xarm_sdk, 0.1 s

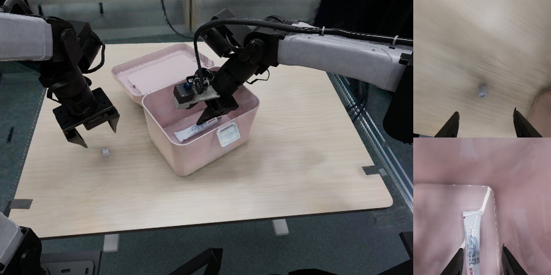R 337 108 69, -2 57 -82, 86 43 28, 41. L 284 321 65, 4 -9 -100, 52 -85 10, 62. Camera -119 136 566, 61 -8 -79, -7 -100 4
right.set_servo_cartesian([336.8, 108.3, 69.1, 161.2, -29.6, 126.2])
right.set_gripper_position(378)
left.set_servo_cartesian([284.4, 321.4, 65.2, 174.5, 0.8, 31.6])
left.set_gripper_position(570)

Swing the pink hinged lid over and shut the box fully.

right.set_servo_cartesian([336.4, 113.7, 131.9, 155.3, -35.9, 128.0])
right.set_gripper_position(385)
left.set_servo_cartesian([285.2, 318.8, 74.3, 167.0, 1.5, 32.0])
left.set_gripper_position(578)
